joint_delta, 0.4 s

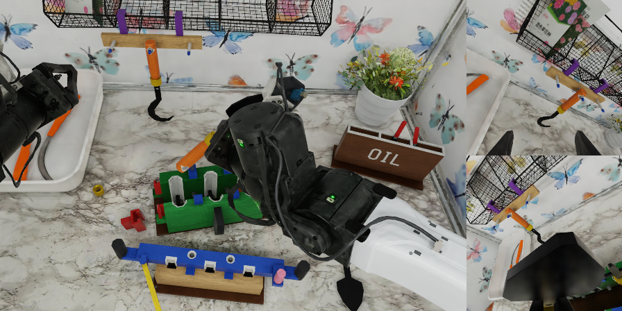R joints 47 85 71 -13 25 54, 354 -30 288, 87 30 -39, -1 -78 -63, 12. L joints -11 76 63 -3 -4 -36, 428 238 309, 95 -10 -29, 7 -84 54, 59. Camera 1 -4 698, 59 -7 -80, -3 -100 6

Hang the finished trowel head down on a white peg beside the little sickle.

R474467440594432692488 L467412440474509268501
